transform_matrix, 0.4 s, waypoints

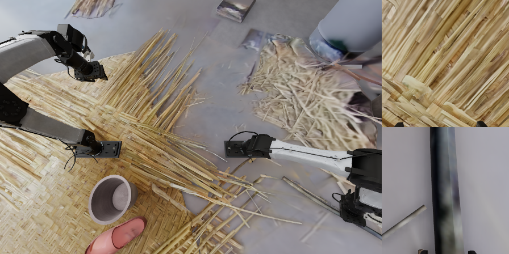R -304 -823 20, -48 -37 -80, -81 54 24, 32. L 328 363 222, 24 6 -97, 20 -98 -1, 59. Camera -128 -91 746, 36 0 -93, 0 -100 0
right matrix: -0.344 -0.806 -0.481 -0.304 -0.756 0.542 -0.367 -0.823 0.557 0.237 -0.796 0.020; gripper: 0.032
left matrix: 0.950 0.203 0.237 0.328 0.195 -0.979 0.057 0.363 0.244 -0.008 -0.970 0.222; gripper: 0.059

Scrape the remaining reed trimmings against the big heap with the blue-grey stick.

right matrix: -0.384 -0.818 -0.428 -0.231 -0.795 0.529 -0.297 -0.822 0.470 0.226 -0.854 -0.016; gripper: 0.000
left matrix: 0.950 0.203 0.238 0.327 0.195 -0.979 0.055 0.363 0.244 -0.006 -0.970 0.222; gripper: 0.060
